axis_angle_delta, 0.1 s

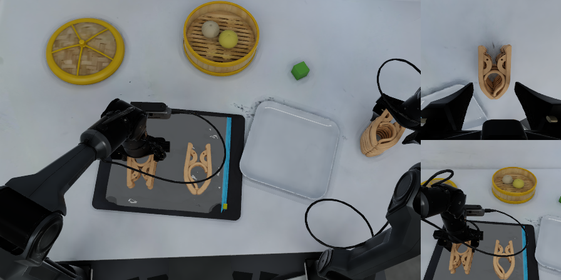R 327 -468 95, 1 -1 -100, -66 -75 0, 85. L 278 140 51, -1 0 -100, 4 100 0, 68. Camera 3 26 901, 34 -6 -94, -3 -100 5

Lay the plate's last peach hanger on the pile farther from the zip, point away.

right position: 0.2 -0.3 -1.5; rotation: 0.51 0.82 -0.25 1.9; gripper: 8.5
left position: 0.0 -0.1 -0.9; rotation: 0.57 0.78 0.25 0.2; gripper: 6.2
